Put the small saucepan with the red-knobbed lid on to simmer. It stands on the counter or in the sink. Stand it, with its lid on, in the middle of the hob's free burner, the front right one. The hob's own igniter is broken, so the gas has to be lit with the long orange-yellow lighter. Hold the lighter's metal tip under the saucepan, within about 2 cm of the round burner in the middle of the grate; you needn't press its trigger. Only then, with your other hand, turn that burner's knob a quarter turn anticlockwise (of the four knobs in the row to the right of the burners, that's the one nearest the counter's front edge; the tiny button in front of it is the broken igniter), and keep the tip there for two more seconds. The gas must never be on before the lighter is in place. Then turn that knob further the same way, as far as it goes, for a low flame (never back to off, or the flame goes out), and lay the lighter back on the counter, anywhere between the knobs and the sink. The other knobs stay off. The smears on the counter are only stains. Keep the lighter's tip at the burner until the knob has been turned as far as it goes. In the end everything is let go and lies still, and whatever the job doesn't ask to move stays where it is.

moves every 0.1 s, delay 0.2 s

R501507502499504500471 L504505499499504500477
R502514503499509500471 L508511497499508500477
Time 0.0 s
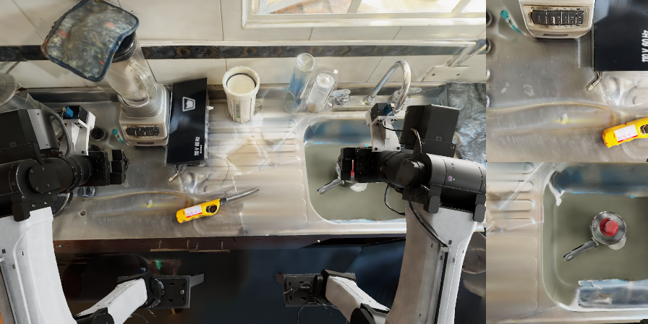C568 R566638306500588547600499502095 L424637305501588547600498501095

R505526506498516501486 L516519494498514500488
R506531507498522500500 L523522493499520500500
R508531509500526500500 L528522493500524500500
R509529511501528499500 L528522493500526500500
R511528512502530499500 L529523494500526500500
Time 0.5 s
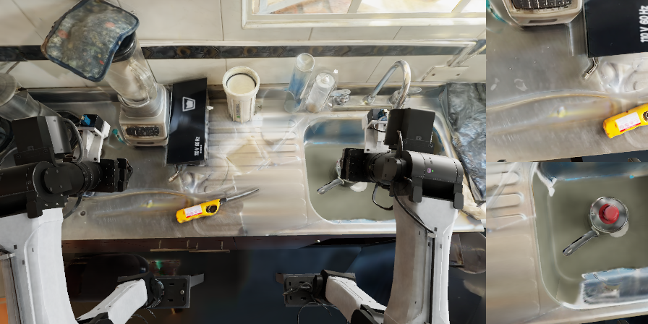C568 R567648308505591540599500488066 L428645302505591542599499490072

R512529513502530499500 L529524494500527500500
R512533513501531499500 L529524494501527500500
R512536513500531500500 L529523493501527500500
R511536513500531500500 L529523493501527500500
R511535512500531500500 L529523493501527499500
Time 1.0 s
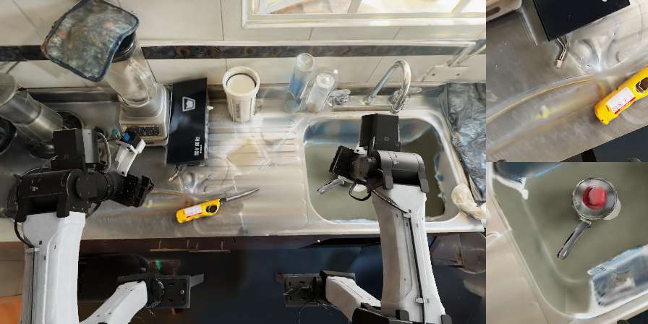C568 R569663311517593534590500456066 L437657299516593533592499461072

R510535512500530500500 L529524493501526499500
R510536511500530500500 L528524493501526500500
R509539510500529500500 L528522493501526500500
R509541509500528500500 L527521493501525500500
R507533506500522499500 L521516495501519499500
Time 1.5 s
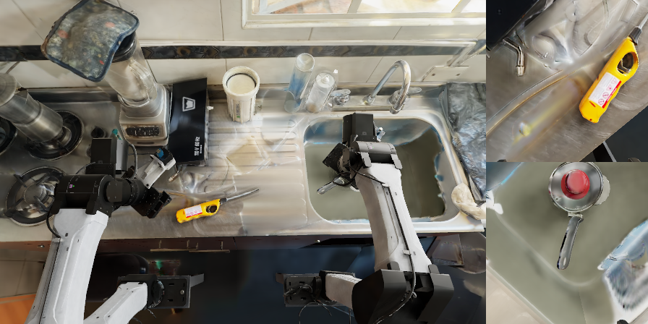C568 R572678315524594523570500428066 L447669296523594524575499434072

R506533504501517498500 L519516495500517499500
R505535503501514498500 L518516495499516499500
R505542503500513498500 L520518494498517499500
R504532503500510498500 L516514494498513498500
R504532502500507497500 L515513494499513498500
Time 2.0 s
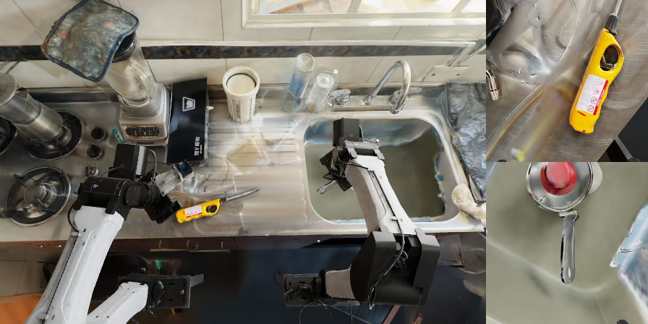C568 R574693317527595516551500414066 L453676294525595519558501419072

R504532502501504497500 L515513494499513498500
R504537501500503497500 L517515493498514499500
R503534499499502497500 L515513493498512499500
R503527501500502497500 L514511494498511499500
R504520502501502497500 L511509494498509499500
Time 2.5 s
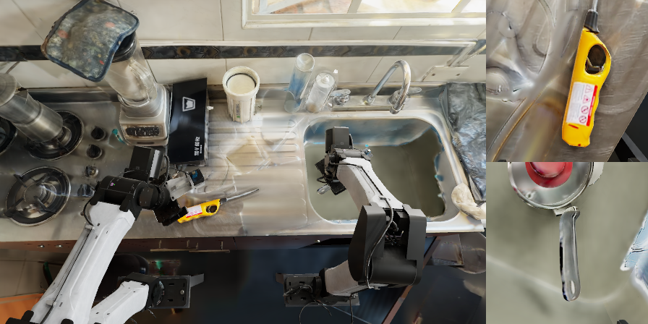C568 R574708318527595514545500411066 L458682293526595514545501411072

R504518501500501497500 L510509494498508499500
R503517498499501497500 L509509494497507499500
R503515497498501497500 L508507494497506499500
R503512496498501497500 L507505494497505498500
R503511495498501497500 L506505494497505498500
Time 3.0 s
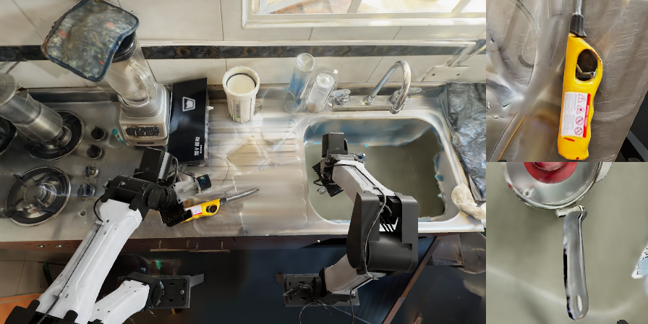C568 R574715319528595516545502411066 L460685293527596512537501407072

R503511494498501497500 L506506493497505499500
R503513494497501497500 L507506493497505499500
R503513494497501497500 L507506492497505499500
R503510494497501497500 L505505493497504499500
R503506493497501497500 L504504494497503499500
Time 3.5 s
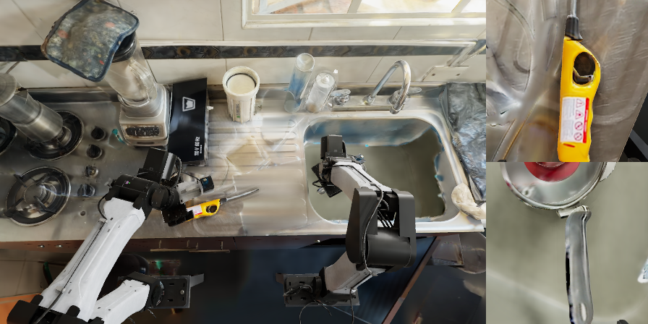C568 R574718319528595517545503411066 L462686293527596511534502406072

R503504493497501497500 L503503494497502498500
R503504493496501497500 L503503494497502498500
R503504492496501497500 L503502493497502498500
R503504492496501497500 L503502494497502498500
R502503493496501498500 L503501494497502499500
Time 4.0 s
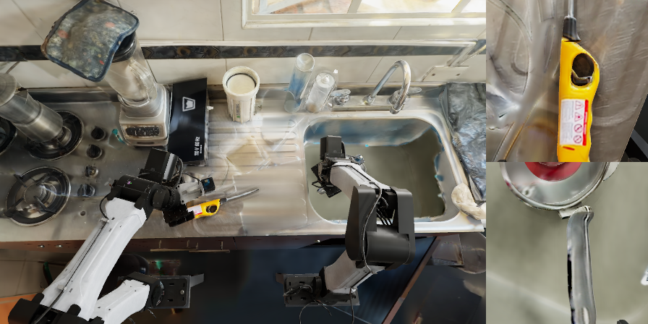C568 R574720320528594517545503411066 L462687292527596511532502405072

R501502494497501498500 L503501494497501499500
R500501495 L502501495
R499500497 L501500497
L500500498
hold
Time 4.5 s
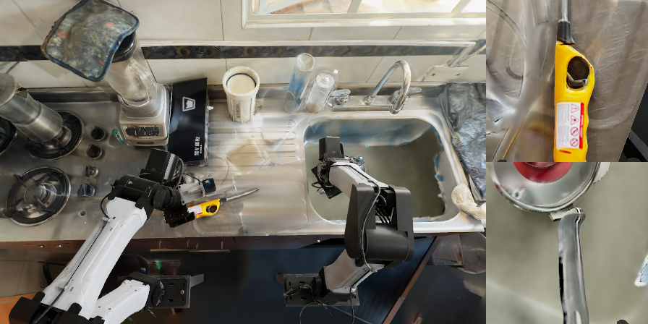C568 R575721319531594515543500410066 L463687292528595509531500405072

hold
hold
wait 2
R502507502 L502505501499500503500
R505514503 L505511501498501507500
R509525504501499501500 L508519503497501513500
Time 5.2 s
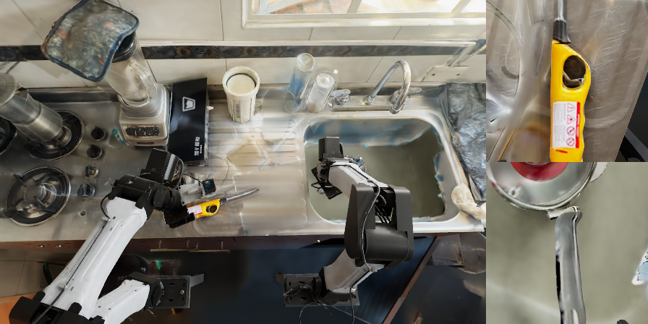C568 R575721318531594514543499410066 L463687291528596508530499405072

R513531507 L508524506498500517500
R515534509 L507527511499498520500
R516535512503498501500 L507526515501498521500
R514533514504497501500 L505528518504497517500
R513530515504497501500 L502531517505496513500
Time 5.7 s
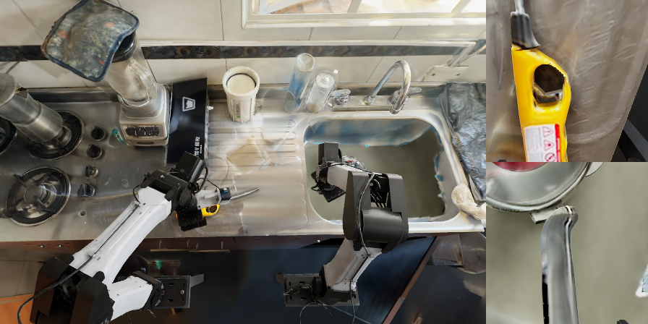C568 R577730317531595510543496410066 L467696288515599496524493403072

R510521516505497501500 L498525515506496508500
R508513517506498501500 L496520512506496505500
R506506518506498501500 L496513509505497503500
R505504517506498501500 L497509509505498502500
R505502514505499502500 L498506508504498502500
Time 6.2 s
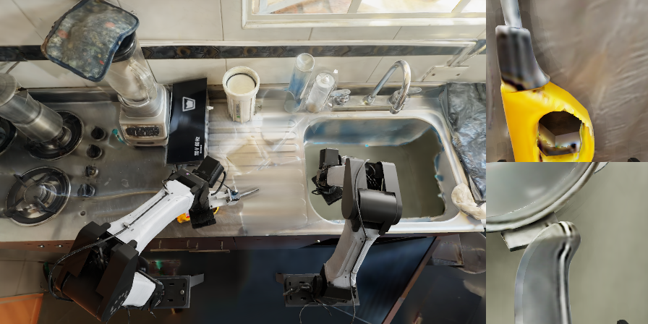C568 R581743317531594510544494410066 L470708290501600496525496403072

R504501511504499502500 L497504506503498502500
R503499510504499502460 L496503504502498502460
R502499510503499502460 L496502504502498503460
R502499510503499502460 L495502503502498503460
R502499510503499502473 L495502503502498503460
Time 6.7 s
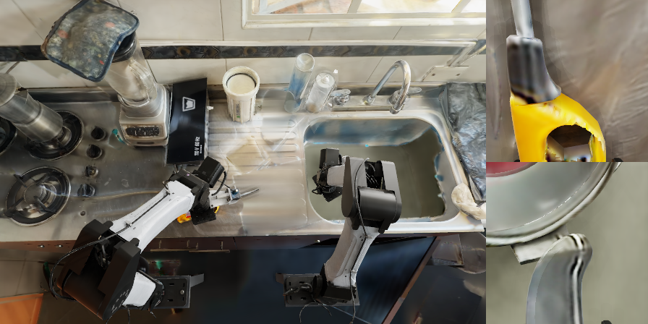C568 R582744319532594512544496410037 L470709291501600498526498403047

R502499509503499502475 L496502503502499502460
R501500508503499502475 L496502502501499502460
R500500507503499501475 L496502502
R499500506 L496502502
R498500505 L496502502
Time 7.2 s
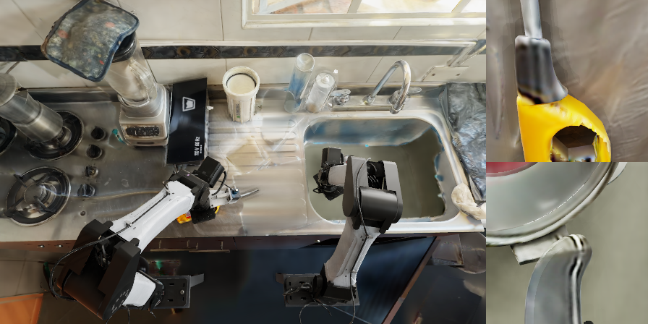C568 R582744320531594512544497410026 L470709292501600498526498404041

R498490504 L496490501501498502490
R499480503 L496478501501496502490
R499464502 L495467501501488502490
R498449501 L496458501501481500490
R501438500501499498490 L500456500501478497490
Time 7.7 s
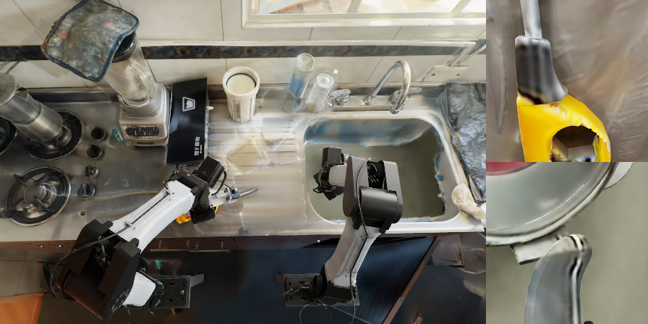C568 R582743320529595513545499411026 L469709292498600498529499404041

R505432501502499496490 L501460497501476496490
R507441501502499495490 L500469494499479496490
R507443498502499494490 L500471493498479496490
R507443494501498494490 L500470494499478496490
R507447492501499494490 L502470496500481495490
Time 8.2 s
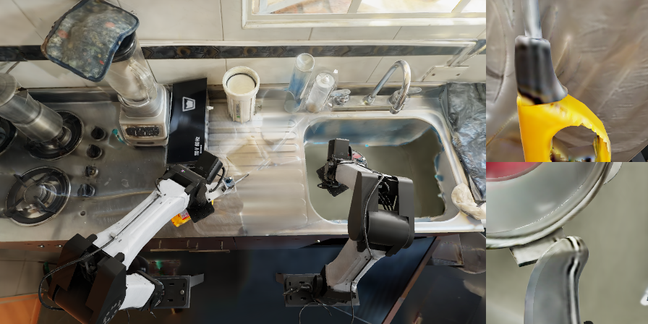C568 R579727320524596514547501412026 L467699292495600500552502414041

R507443493502498494490 L502469496501480495490
R507440494503498493490 L501469496501479495490
R507444495503498494490 L502471496501480495490
R507442493503497494490 L501470496501480495490
R506441492503497494490 L501469496500479495490
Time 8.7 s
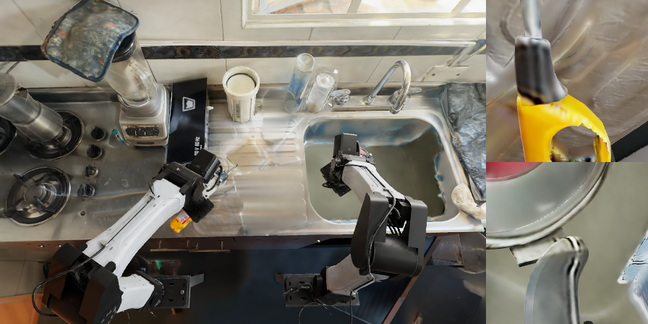C568 R578713316523596514551500414026 L466694290495600499571503429041

R506446491502497494490 L501471496500481495490
R503443490503497494490 L501472496501479495490
R500442488503495494490 L501473494501478495490
R499447488503495494490 L501475495501481495490
R494447487503493494490 L501476497501480495490
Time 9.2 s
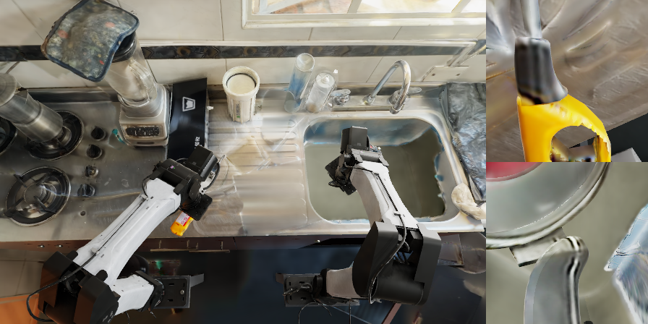C568 R578698314522596515556500417026 L465689290495600498585504448041

R488448486503491494490 L501478497501478495490
R487454487503491494490 L501479497501481495490
R480457485504489494490 L501481497501480495490
R476461484505487494490 L501482498502478495490
R478467486505488495490 L499483498501479496490
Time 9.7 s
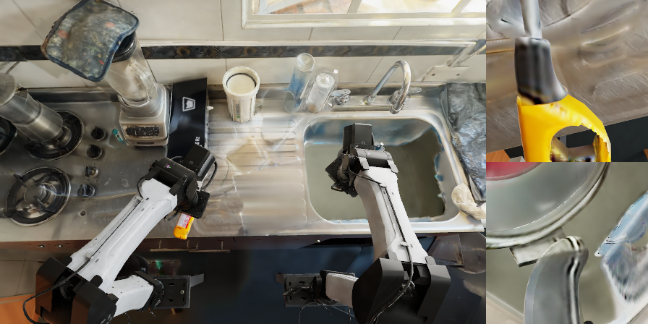C568 R573686310521596516563499422026 L464686289495600498595504468041

R475472485505487495490 L497484499501476496490
R473478484505487495490 L495485498501474497490
R477483486504489495490 L498486498501479497490
R475486484504488495490 L499486497501480496490
R474488483504488495490 L499486497501478496490
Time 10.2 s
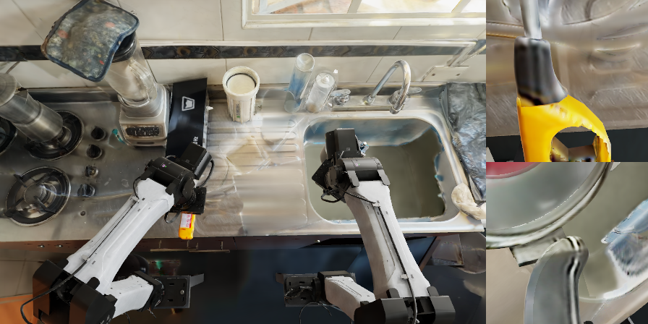C568 R559679304517596522578501437026 L463685289496600498600504494041

R479489485504490495490 L499486497501481496490
R477489485505490495490 L499486496501480496490
R476489485506490496490 L499486496501479496490
R481490487506492496490 L499486496501481496490
R478490486507491496490 L498488496501480496490
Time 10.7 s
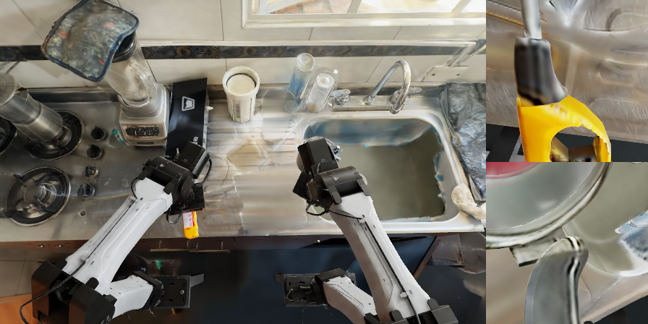C568 R546678299512596524589500454026 L462685290496600498598504518041

R477491487507491496490 L498490495501478496490
R482491489507493496490 L498491495500481497490
R480493488507492496490 L498495496500480497490
R479496487508491497490 L498498498501478496490
R485496489508494497490 L498498498501482496490
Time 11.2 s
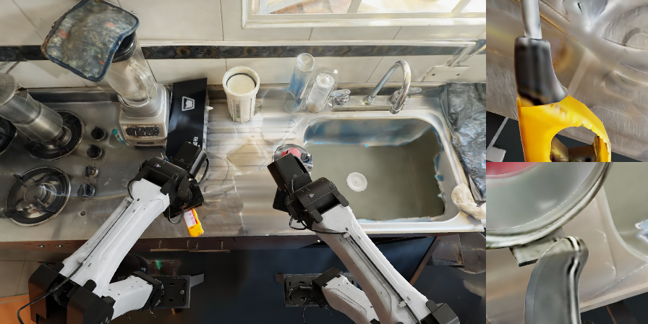C568 R532678293507597525596500473026 L461685290497600499591504541041

R482497489509492498490 L499501500501480496490
R480496492510492499490 L500502502502477496490
R478498491510491499490 L500506502502473496490
R477498492510490500490 L499509503501472496490
R484497497510494500490 L499510504502471496490
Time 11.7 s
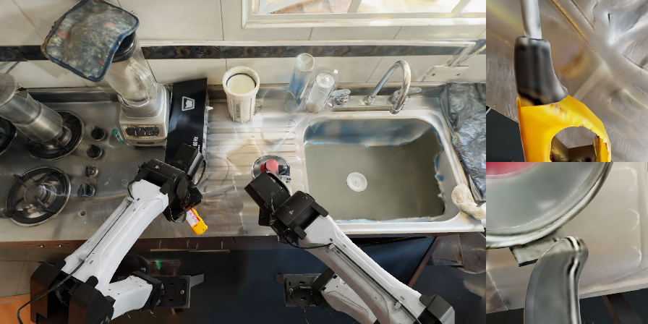C568 R521682285503597524600499490026 L459689290496600498578504563041

R489497500510497500490 L500510505502471496490
R496495504510500499490 L500512505501470496490
R501494507509502499490 L501511505501472497490
R505493510509504499490 L501507504500478497490
R506493510509504499490 L502504503501482496490
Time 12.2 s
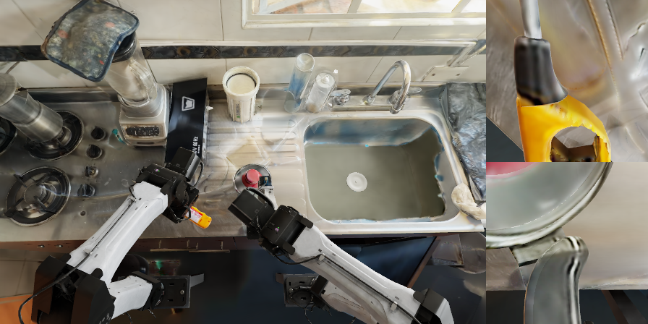C568 R514683280499597526600501503026 L457695291497600499552503586041

R506493510509504498490 L501503503501484496490
R506493510509504498490 L501504502500484497490
R506493509508504498490 L502503502500485497490
R505494508507502499490 L502504502499485497490
R504494505506501499490 L500504501499486497490
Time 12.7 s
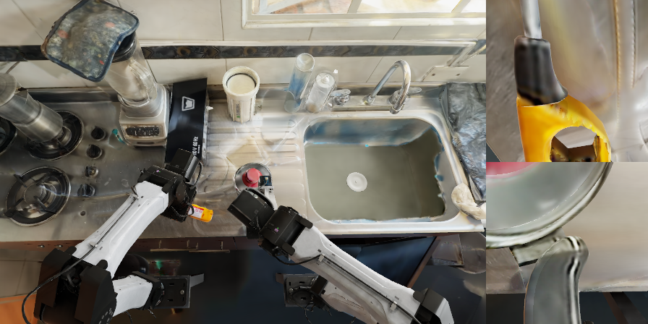C568 R514683281499596528600500501026 L456699292497600500531501595041

R503495503504500500490 L501501500499489497490
R501497502 L502498499499494497490
L503496499499497497490
L503495498499498497490
L503495498499499497490
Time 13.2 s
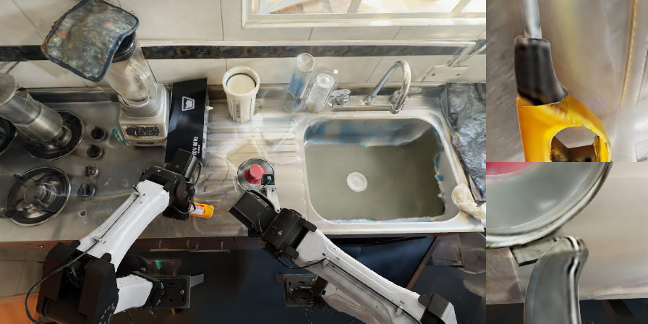C568 R515682283500594533600500500026 L456702293497600500518501598041

L502495497499499497490
L502496497499500497490
L502496497
L503496497
L502496498
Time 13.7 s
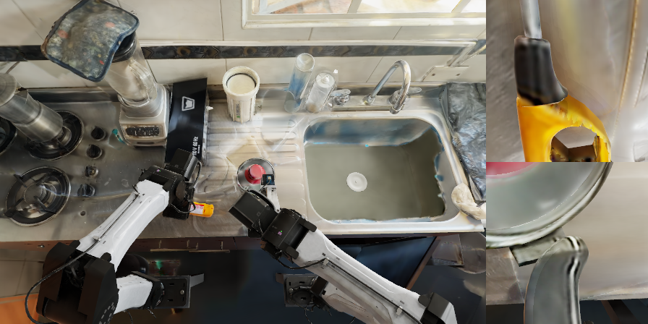C568 R515682283500594533600500500026 L456702293498600500517501599041

L501496499
L501497501
L501498501
L500499502
L500499502
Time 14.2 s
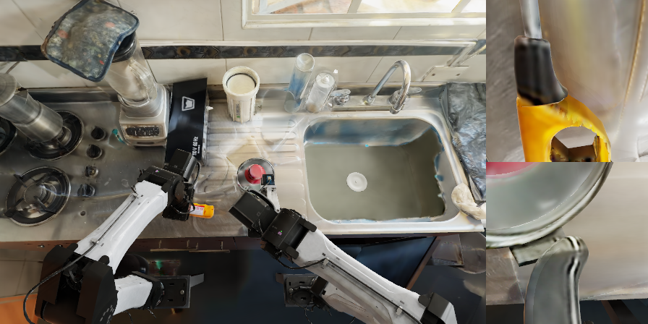C568 R515682283500594533600500500026 L456701292500600499517501599041

L500499502
L500499502
L500499502
L500499502
L500499502
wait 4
R500506500 L500505500
R500512500 L500509500
R500522499 L500517500
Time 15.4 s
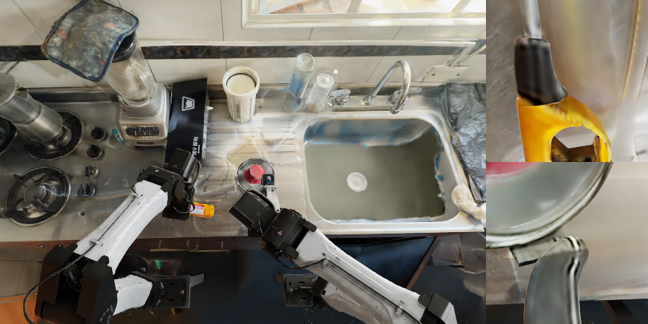C568 R515682283500594533600500500026 L456701293500600499517501599041

R499528500 L500525499
R497531501 L499528497
R495530503 L499527498
R493522504502500502490 L500521499
R493515505502501503490 L500517500
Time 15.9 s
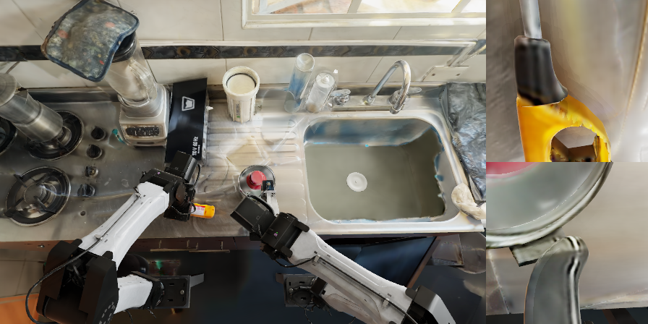C568 R517692281503595531600497500026 L457705293500600500517500599041

R495511503 L499514498
R499511500 L499512497
R501509497 L498511495
R502508495 L498511495
R503507494497500499533 L498511494497500501526
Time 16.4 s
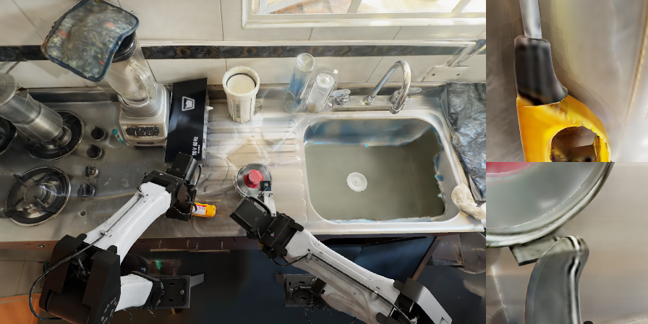C568 R514697284500593536600501500026 L457707294501600502517498598041

R503507493497500498533 L498510494497500501526
R504507493496500498528 L498509495497500501523
R508508491495500497500 L499505497
R508508490495500496500 L500502499
R507507490495500497500
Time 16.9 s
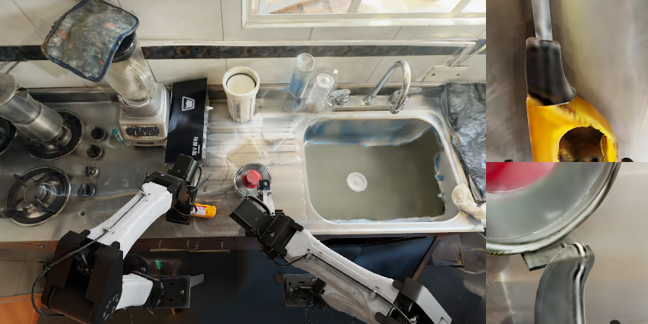C568 R513697285498593538600503500058 L457709293500600499517501599065

R505505492496500497500
R503503494497500499500
R501502496
R500490494499500500510 L500487500
R499478491499500501510 L500474500
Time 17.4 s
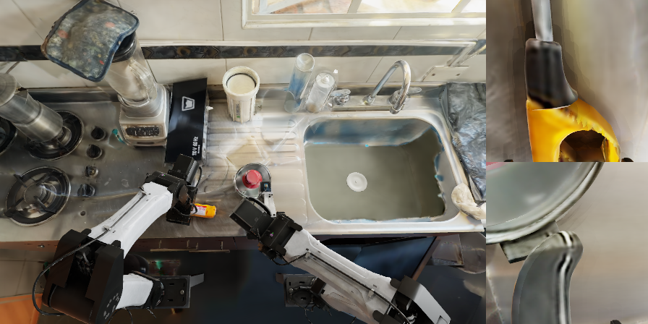C568 R515698284501594535600499500058 L457710293500600499517501599065

R499458486500500501505 L505453498501504501500
R497439485502499503500 L511435498502507502500
R509441494505493503500 L520437493502515503500
R525454501505487501500 L526449485501521506500
R537473508505481498500 L526462478499524509500
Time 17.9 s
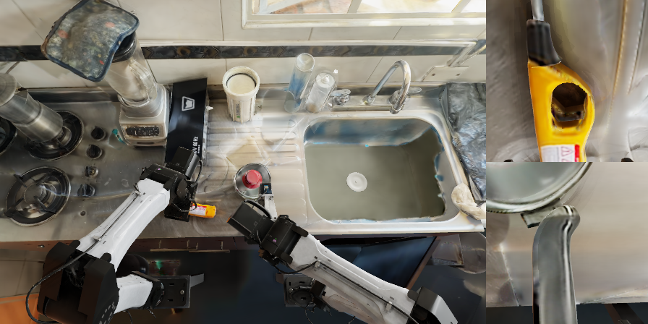C568 R514687279499594534600501502068 L459698294501600501521499598065

R537482515506477498500 L524466478500524510500
R521490511505479498500 L514473487501516508500
R518493512505475498500 L514476490502516508500
R516491516506472500500 L517478490502519508500
R525488522508471503500 L525479489503523508500
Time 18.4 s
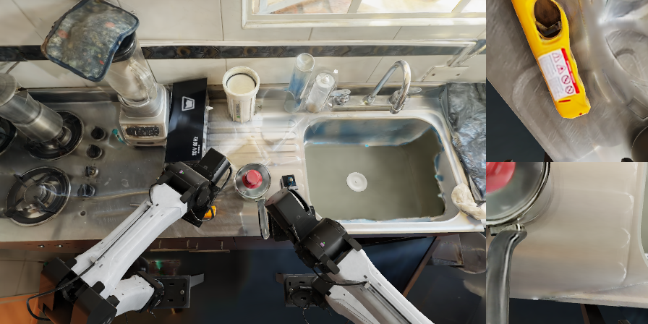C568 R528678283494592538599500515068 L472684289496600504548498588065

R524485523511468504500 L530482489504525508500
R520484523512464504500 L528488489505525508500
R517484524512462505500 L527493491506525508500
R511484522512465505500 L528495492507525507500
R505481521513469505500 L530494494508525505500
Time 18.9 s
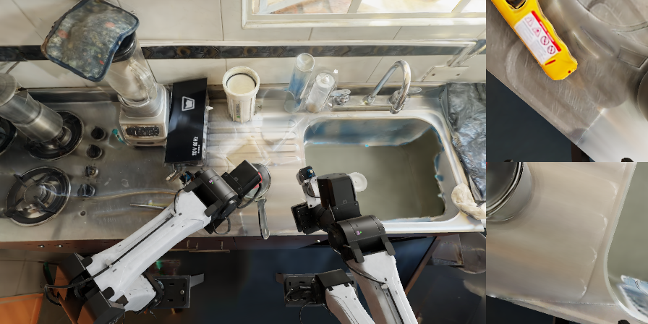C568 R542677289484591538593502536068 L484679285491599509572500570065

R499480517513474504500 L532494495508526504500
R497480514512479503500 L534493496509526503500
R496483510510485502500 L537494497510526502500
R495486507508490502500 L537494498510526501500
R495487506507493502500 L527493501509519500500
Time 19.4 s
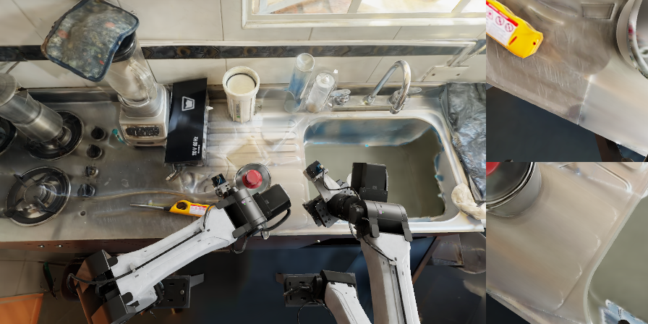C568 R547676293471589536582503557068 L494680280488598516589503546065

R496487506506495501500 L524493502508516499500
R497488506506497501500 L523492503508515499500
R497488507506497501500 L525492501508515499500
R498489506505498501500 L524493501507514499500
R499491505504498501500 L517493503506509499500
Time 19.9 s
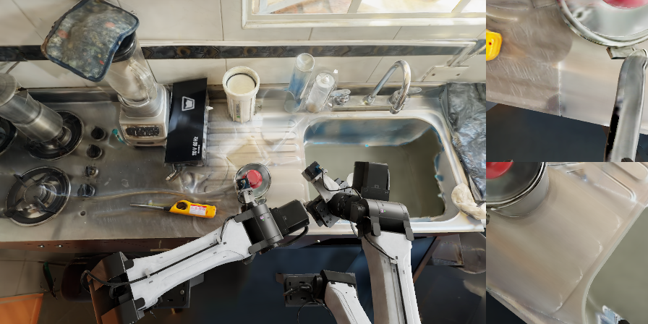C568 R547675294468588536578502562068 L504680277492597524597503522065

R500495503 L514492504506507498500
R500498502 L514492503506507498500
L516492502506508498500
L516493501506508498500
L516493502505507498500
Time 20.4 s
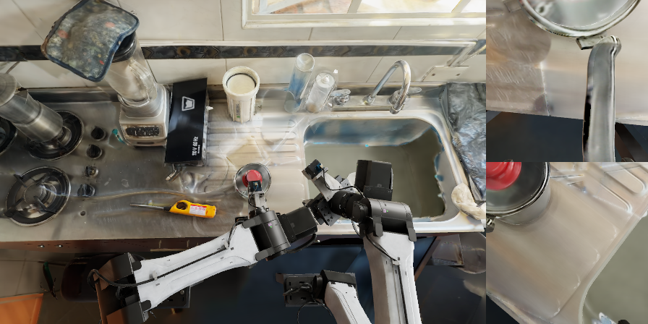C568 R546672295466586539576501565068 L509681276494596528599503510065

L516492502505507498500
L513492503505505498500
L511492504505504497500
L509492504504502498500
L508492504504502498500
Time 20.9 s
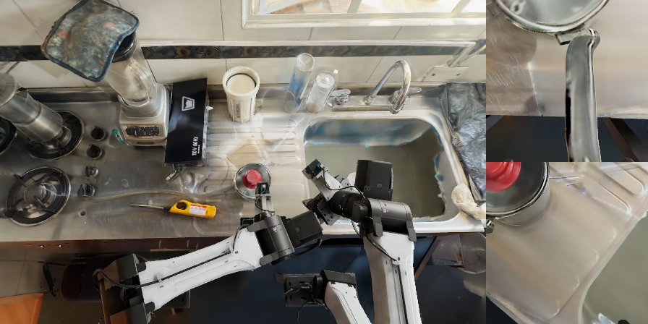C568 R546672295466586539576501565068 L512681276496595530600503503065

L507492503504501498500
L506493503504501498500
L506494503503501498500
L504495502
L503496502
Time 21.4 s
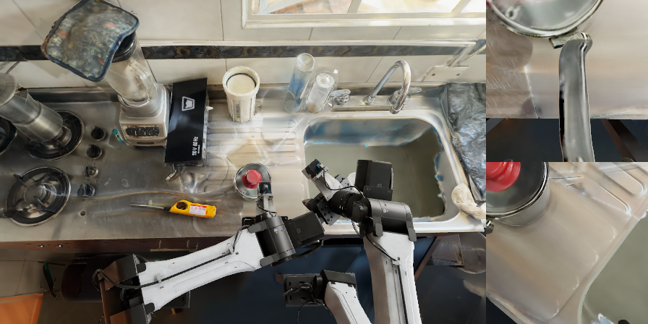C568 R546672295466585539576501565068 L513680276497595532600502501065

hold
hold
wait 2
R501505500502497502500 L500507504500500500495
R501510501504493503500 L500513508500500500495
R501515501506490505500 L500525516
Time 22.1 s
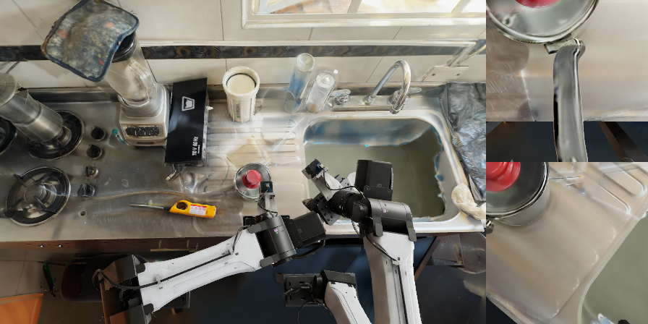C568 R546672295466585539576501565068 L514679277499594534600501501065

R498519500506487507500 L497537520
R497519501506485508500 L495546523
R495519502507484508500 L497548522
R495519501507484509500 L500537515
R494519500507483509500 L502527511
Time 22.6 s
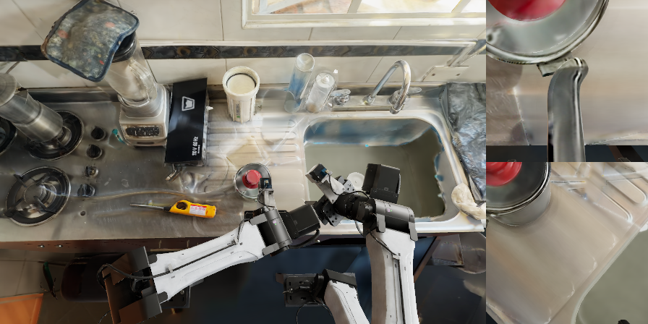C568 R548677296458581542571500571068 L514688282498594534600502501061

R494517500507484510500 L502518507
R494518499506483510500 L499514505
R493513497505487508500 L496513503
R492508496503491506500 L494512501
R492503495502495504500 L493510500498500502460
